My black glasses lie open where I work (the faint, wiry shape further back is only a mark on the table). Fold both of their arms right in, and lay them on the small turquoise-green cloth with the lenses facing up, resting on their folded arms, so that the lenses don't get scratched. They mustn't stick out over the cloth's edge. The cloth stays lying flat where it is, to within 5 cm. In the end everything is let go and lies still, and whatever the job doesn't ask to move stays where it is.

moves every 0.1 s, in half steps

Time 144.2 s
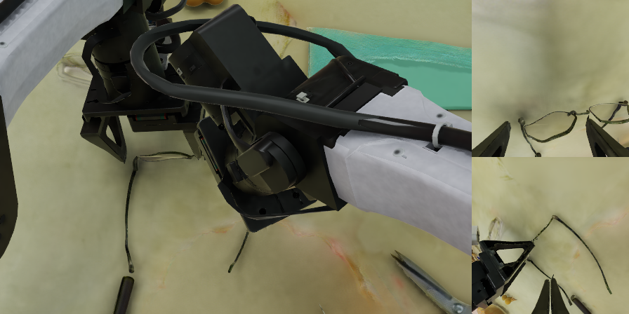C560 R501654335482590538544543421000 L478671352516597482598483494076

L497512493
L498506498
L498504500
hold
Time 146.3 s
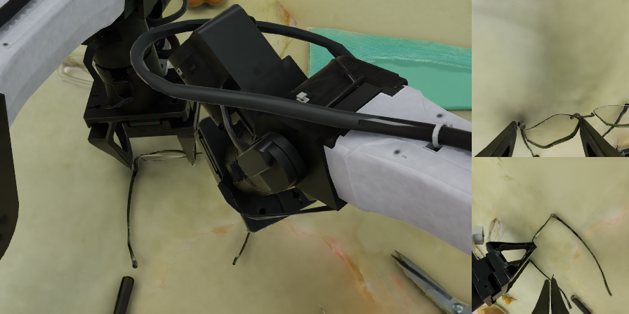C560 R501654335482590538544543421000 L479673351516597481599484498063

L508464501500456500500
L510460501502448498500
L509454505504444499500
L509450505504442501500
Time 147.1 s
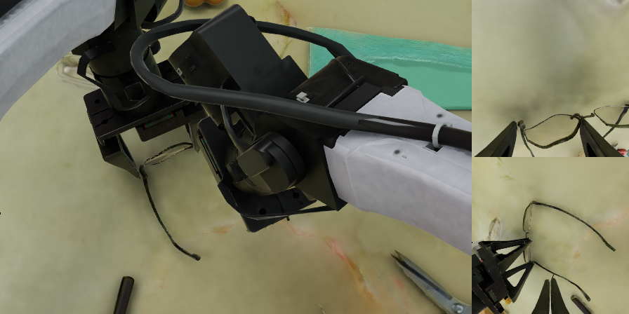C560 R501654335482590538544543421000 L480672350520597486591487539063

L508448503508490497500
L507450505510494498500
L507450505510496498500
L507450505510496498500
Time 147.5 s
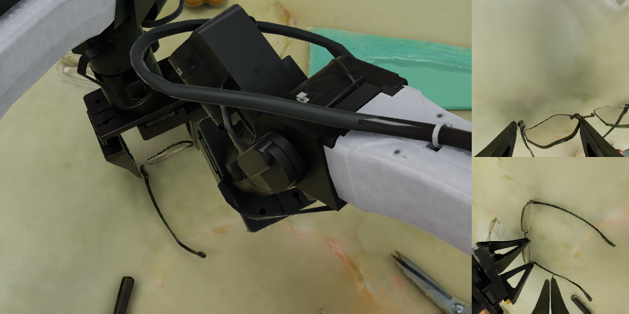C560 R501654335481590538544543421000 L480670350520597487590486541063

L505454505510498498500
L504468503507500497500
L500486500
hold
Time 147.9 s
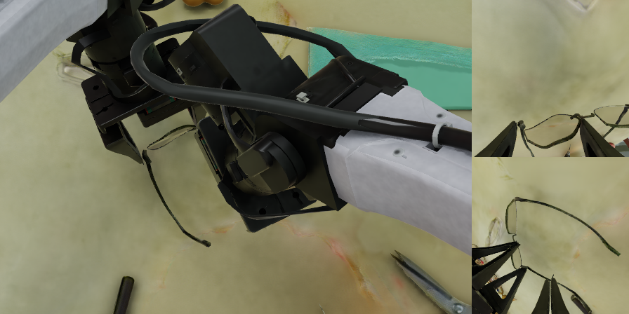C560 R501654335481590538544543421000 L481665351522597491590483541063

L498504498
L500504500
L500504500
L500504500
L500504500
hold
L500504500
L500504500
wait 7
R511504508
R524510518500500502500
R544520529497496504500
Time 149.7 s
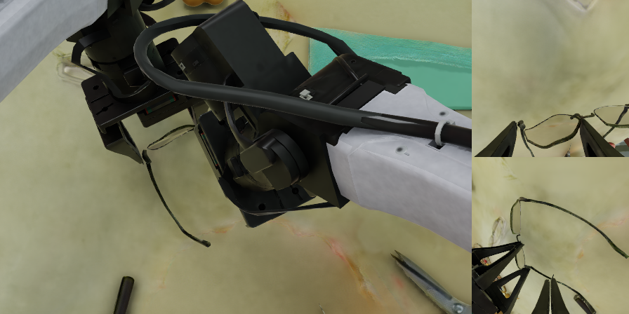C560 R502653338479589540543545422000 L481665351522597491590483541063

R569532538493494503500
R571540529492492501500
R563548523492490501500
R558560519492488501500
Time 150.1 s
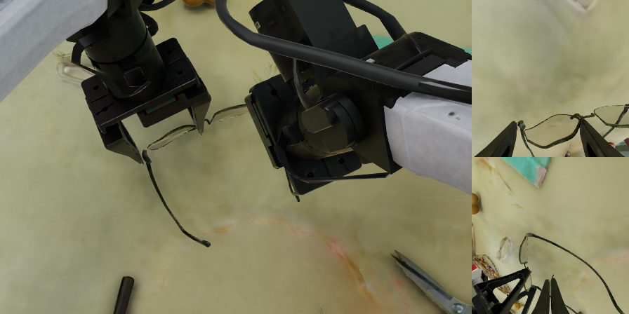C560 R512656346476588540541547422000 L481665351522597491590483541063

R547558511490488499500
R529568498490490497500
R507572491492490499500
R481564477494492499500
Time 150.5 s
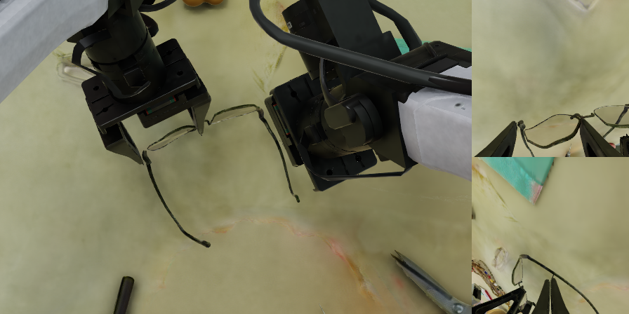C560 R515663349474588539543547423000 L481665351522597491590483541063

R463552466494496499500
R442532471505498505500
R429526477517500509500
R438530493519504509500
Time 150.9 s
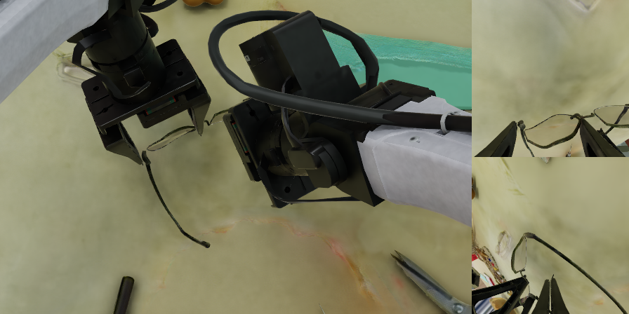C560 R502664349465582546542558430000 L481665351522597491590484541063

R451534505517506507500
R469536516510508501500
R483536518504508499500
R494528511501506496500
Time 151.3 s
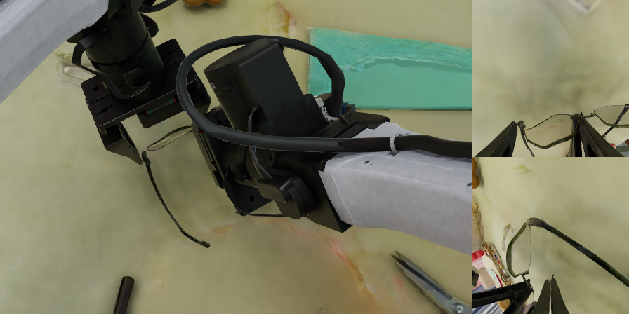C560 R495669351463577552539564433000 L481665351522597491590484541063

R495508507
R497488481
R497480455
R490468434
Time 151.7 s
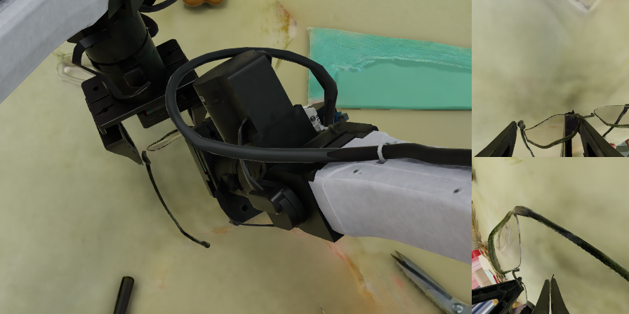C560 R494670349463577552539563433000 L481665351522597491590484541063

R485456425
R486452433502506500500
R477466436502508498500
R469478439500508498500
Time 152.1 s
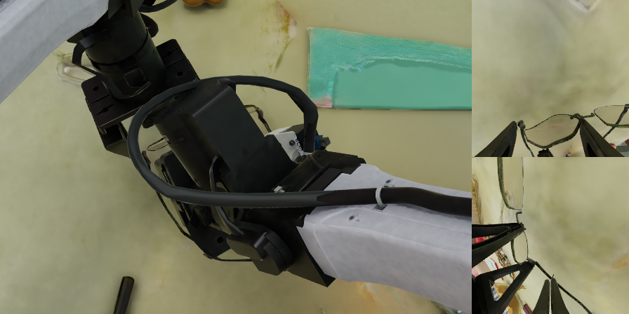C560 R487663336462577552540564434000 L481665351522597491590484541063

R473486450500508498500
R475498464502510500500
R471506476504510501500
R493522493504510501500
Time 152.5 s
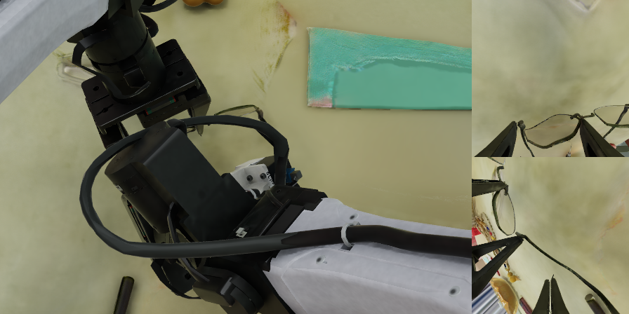C560 R480664329462577552539564434000 L481665351522597491590484541063

R512540504502508498500
R549542523501506494500
R580544536497506492500
R585534555497504492500
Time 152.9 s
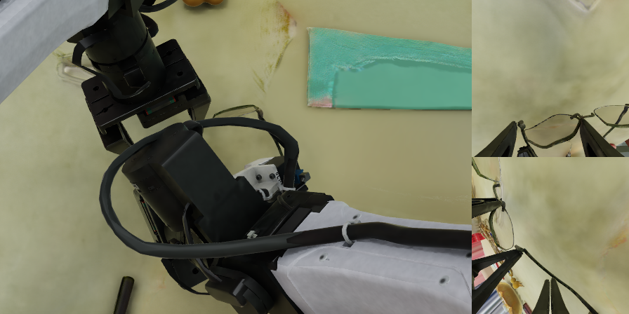C560 R485666334463575555535566434000 L481666351522597491590484541063

R572524559497498492500
R550522560497494492500
R531520563497494493500
R510512554499492496500
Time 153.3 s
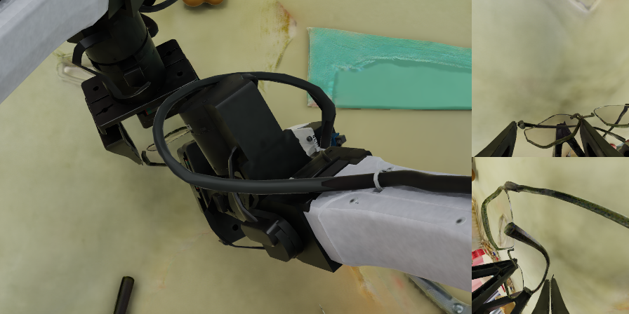C560 R493669346465576555536565433000 L481666351522597491590484541063

R501504545498494498500
R501502518498494498500
R506500503
R518480476
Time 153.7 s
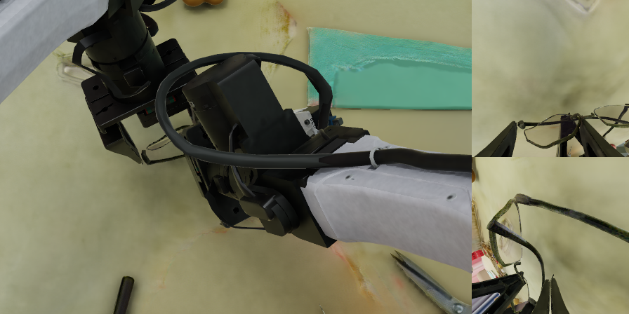C560 R492669348464577553537564433000 L481665351521597492590484541063

R531464456
R546436438
R548414436
R540420449
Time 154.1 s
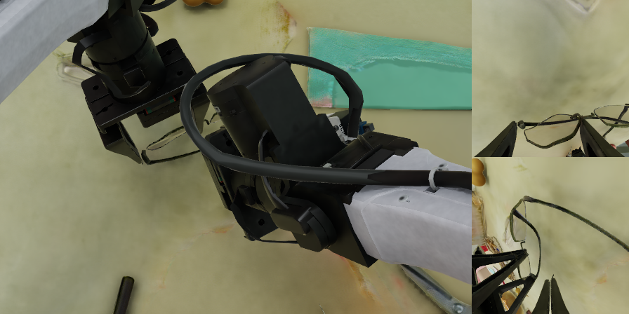C560 R498659341464577553538564433000 L481665351521597492590484541063

R532444460
R524480471
R519502479
R515508482
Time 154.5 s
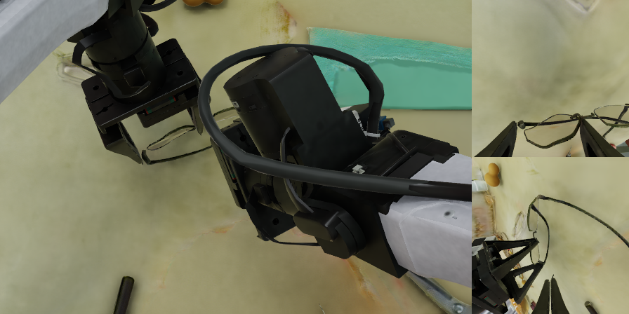C560 R500654339463576554537565434000 L481665351522597491590484541063

R513506484
R512504486
R512504486
R508500489
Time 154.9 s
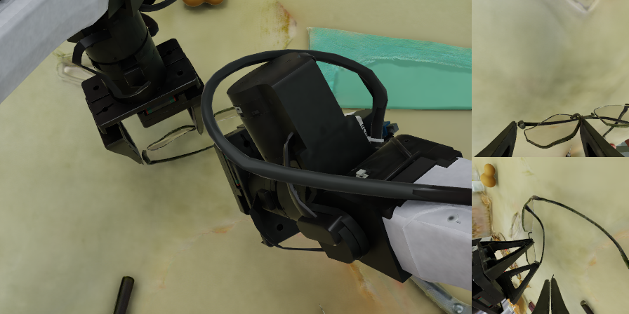C560 R502655337464577553537564433000 L481665351522597491590483541063

R505498495
hold
hold
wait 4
R513506508497500495500
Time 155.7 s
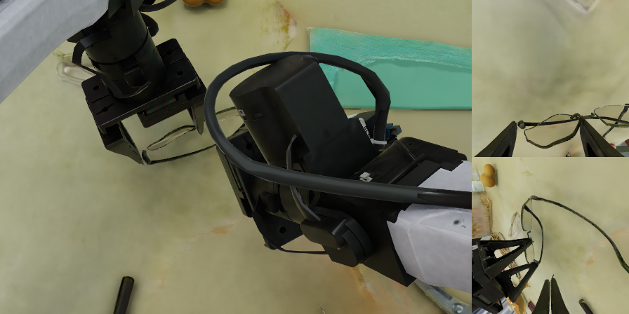C560 R502655336465577553538563433000 L481665351522597491590483541063

R526512518493500495500
R543518535487498492500
R555522553483498491500
R544518555485496494500
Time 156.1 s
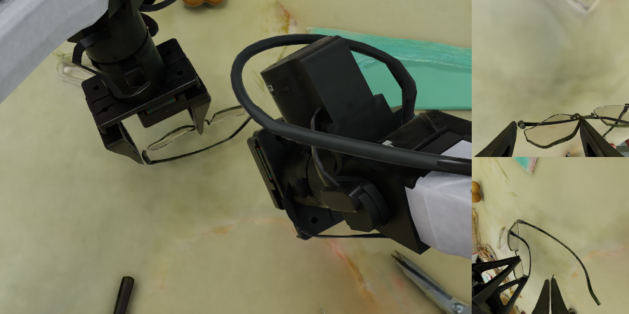C560 R511658339471584546541554427000 L481665351522597491590483541063

R539526554484494496500
R539532554482494495500
R528528547486494498500
R515536539490494501500
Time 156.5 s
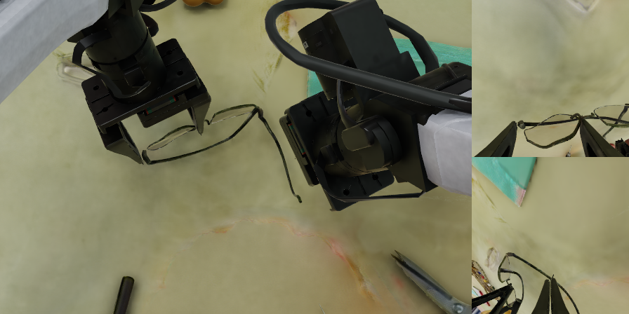C560 R519663345475589538544545423000 L481665351522597491590483541063

R504542531492494501500
R498540526494496501500
R495528521
R471510516
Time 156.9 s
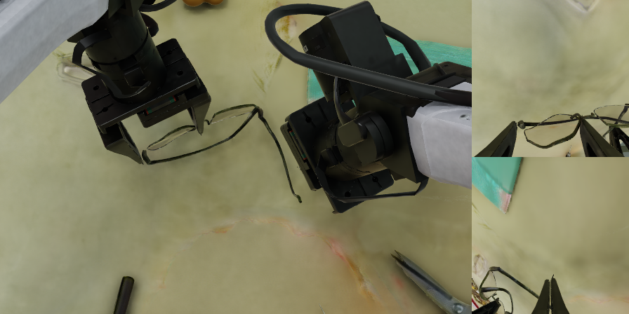C560 R519668346476591534547542422000 L481665351522597491590483541063

R450504509
R430504506505502509500
R420502506510504512500
R444504512507506509500
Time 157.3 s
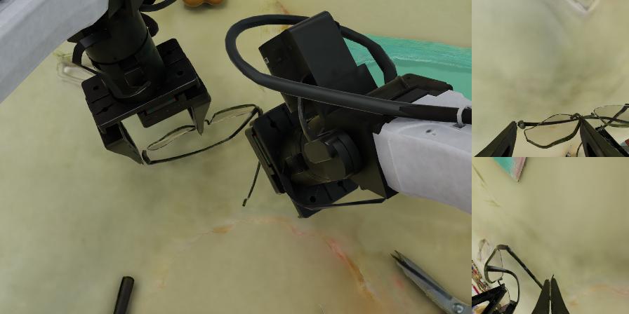C560 R509667345471588538548547426000 L481665351522597491590483541063

R457510516511508510500
R462514523515508510500
R465518517515508510500
R479532503505506505500
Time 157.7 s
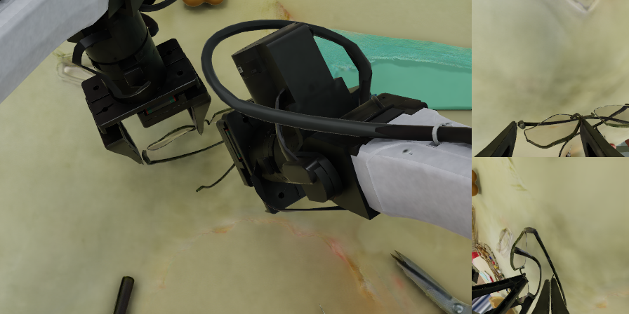C560 R502665348466581547543558431000 L481665351522597491590483541063

R485534506501506504500
R488532510500506502500
R488530510500506502500
R486528510502504502500
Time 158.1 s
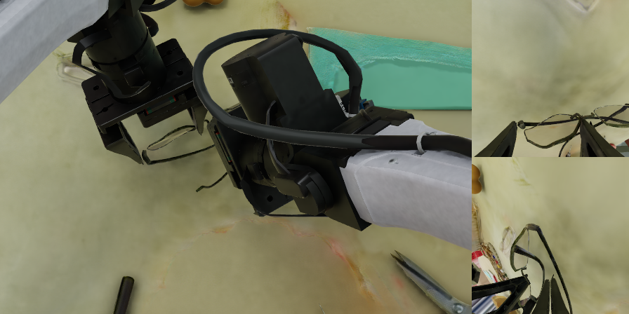C560 R500666349465579551541562433000 L481665351522597491590483541063

R486524512501504504500
R493528507
R493530507
R491530509498504502500
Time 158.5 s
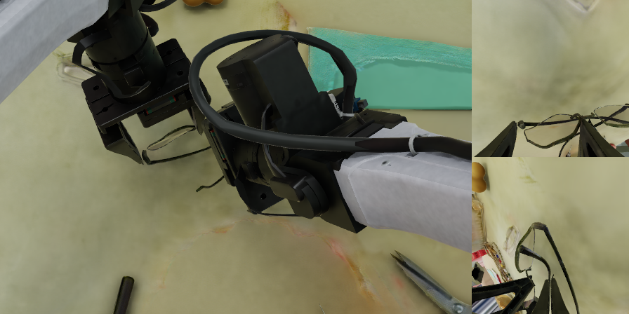C560 R498666350463577553540564435000 L481665351522597491590483541063

R491526509
R495520507
R497522506
R497522506
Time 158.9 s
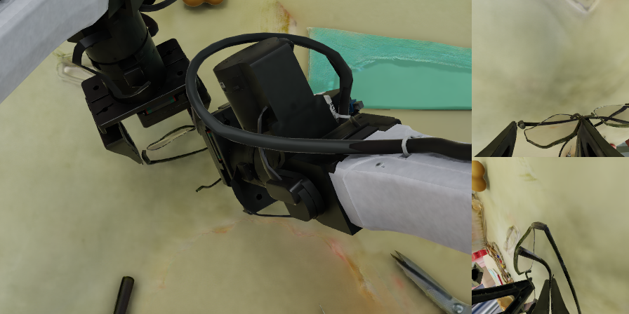C560 R497667351463576554539565435000 L481665351521597492590484541063

R499520504
R501518504
R504514503 L504498499
R502510502 L504496501
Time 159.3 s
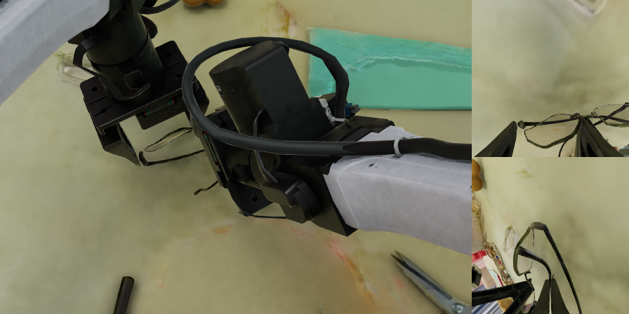C560 R496668351463576553538565434000 L480666351520598491590485541063

R502508500 L506494501
R502506500 L506494501
R502504500 L506494501
L506494501
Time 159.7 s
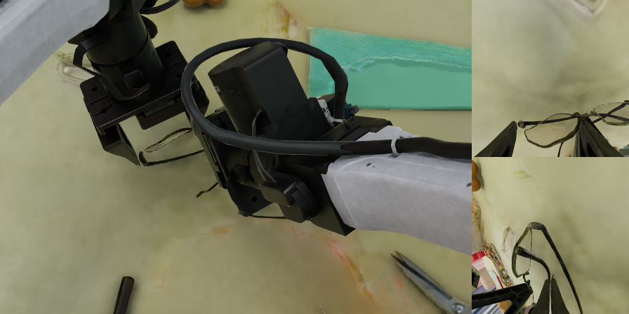C560 R496669351463576553539565434000 L480666351520598491590485541063

L506494501
L506494501
L504494501
L504494501
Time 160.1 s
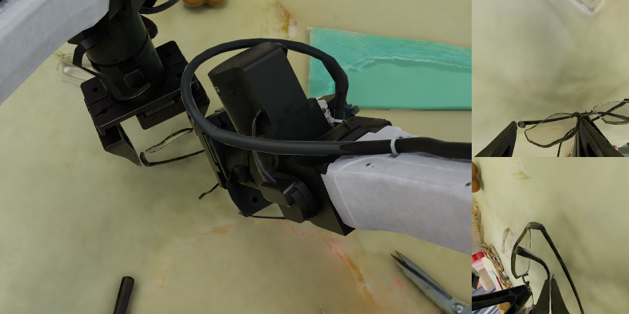C560 R496669351463576553539564434000 L480666351521597491590485541063

L504494501
L502494502
R498492502 L497496504
R495480503 L489500508505500509500
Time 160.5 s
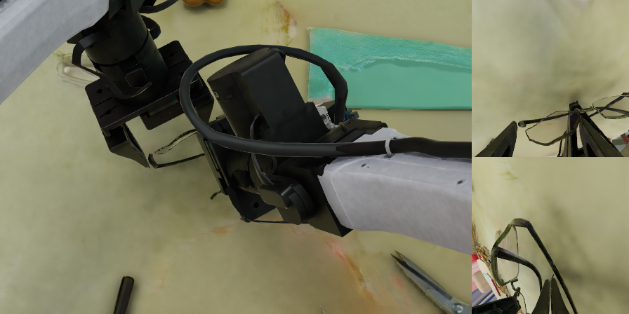C560 R497672351465578551540562433000 L482665350525596489589481541062

R497480504 L487500508505498509500
R495480503 L487502506505498509500
R497480504 L487504504505500509500
R497482504 L490502502503500507500
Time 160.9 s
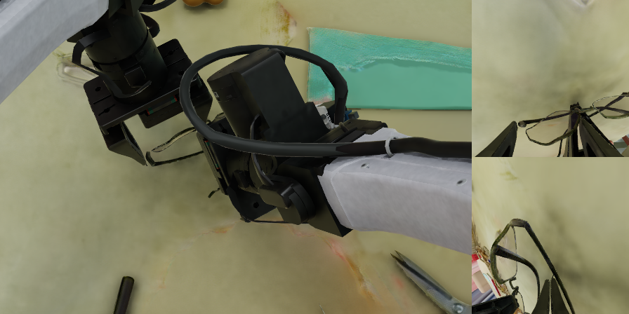C560 R497672351465578551540562433000 L481665351523597490590482541062

R497482504 L494502501
R497482504
R498488502
R500494502
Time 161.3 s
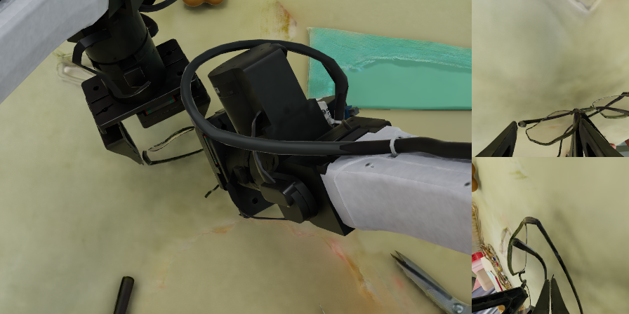C560 R496670351463577553539564434000 L481666351522597491590484541062

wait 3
R505492495
R508484489
R523474479
R539476469
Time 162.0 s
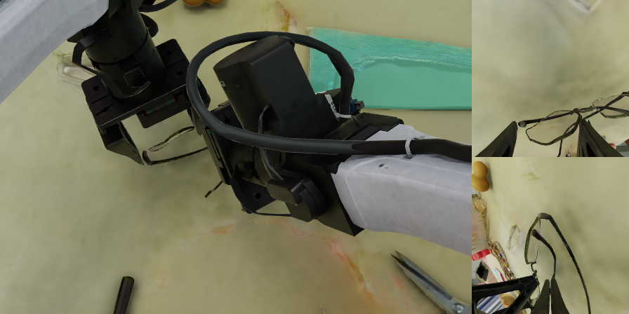C560 R498665350462575554538566435000 L481666351522597491590484541062

R558498466
R564520467497500495500
R547552472495498493500
R525570479495496493500
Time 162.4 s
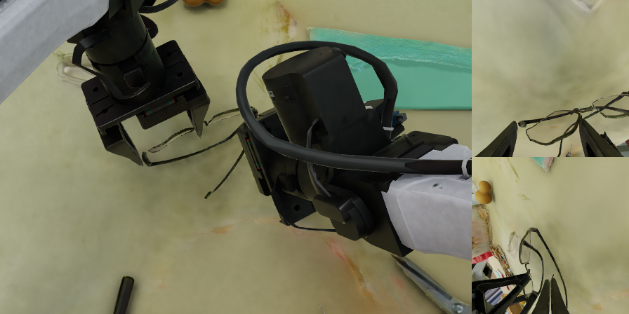C560 R506665347463574556536567435000 L481666351522597491590484541062

R508564485495496495500
R506564487491496493500
R495558493489498492500
R482550501491498493500
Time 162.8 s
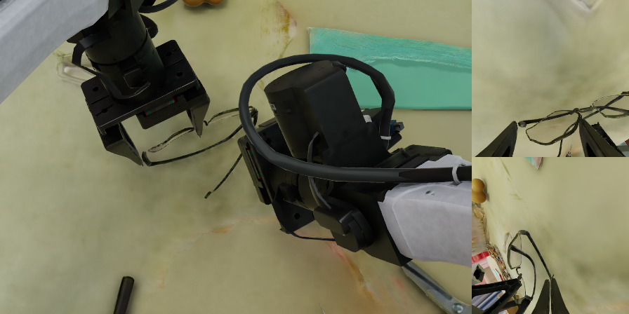C560 R506669347462575555537567435000 L481666351522597491590484541062

R468538509493498495500
R461524517495498495500
R464518513
R475522506
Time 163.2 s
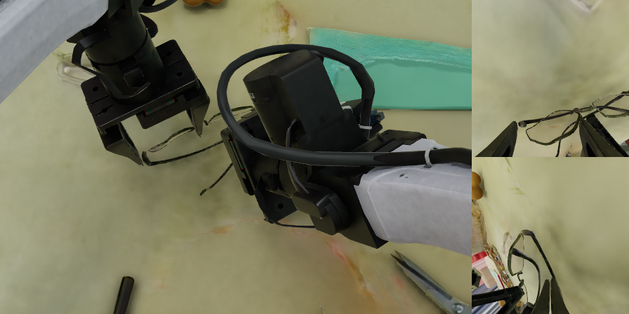C560 R501669350462575554538566435000 L481666351522597491590484541062

R481526505495502495500
R481528503495502495500
R479528505495502495500
R481528505495502495500
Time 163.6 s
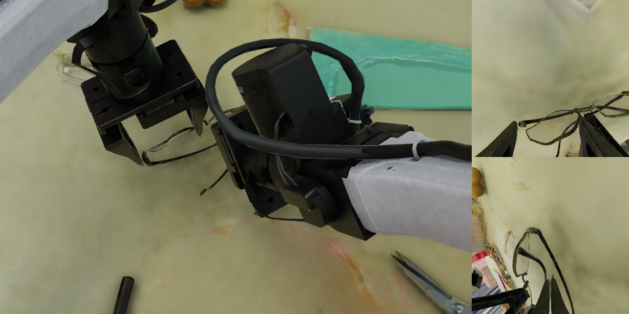C560 R499669352461575554538566435000 L481666351522597491590484541062

R483528506495502495500
R483528506495502493500
R486528502495502493500
R488528500497502493500
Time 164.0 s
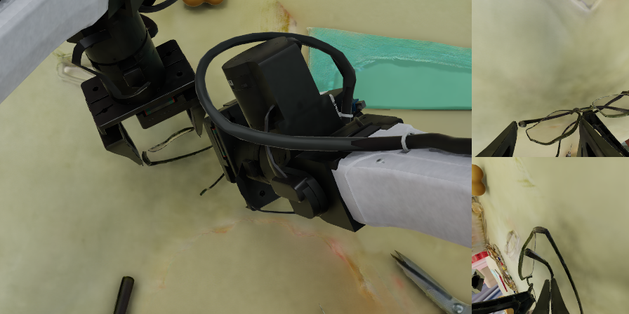C560 R498669353461575554538566435000 L481666351522597491590484541062

R492528497495502495500
R494528497495502495500
R494528497495502495500
R494528497495502495500
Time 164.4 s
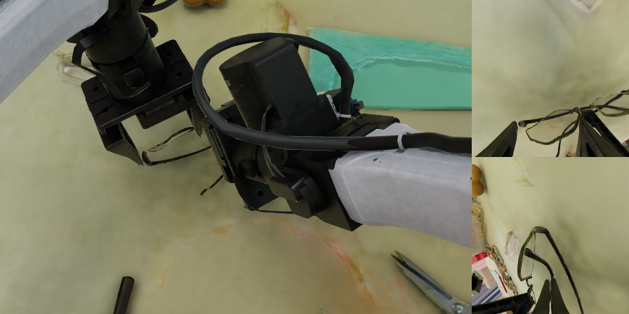C560 R497670353462575554538566435000 L481666351522597491590484541061

R497524495497502495500
R499516496 L500500500500500500507
R500506500
hold
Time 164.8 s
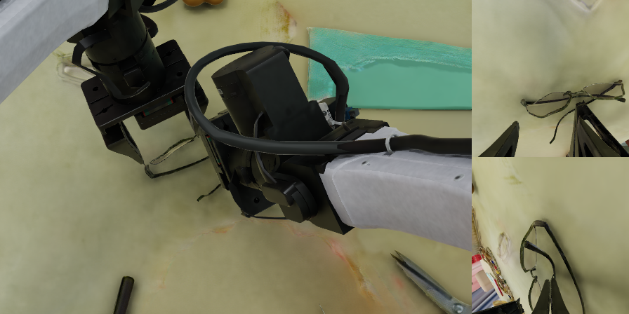C560 R497672352464577553539564434000 L481666351521597491590484541058

L500500498500500500507
hold
hold
L500500500500500500507
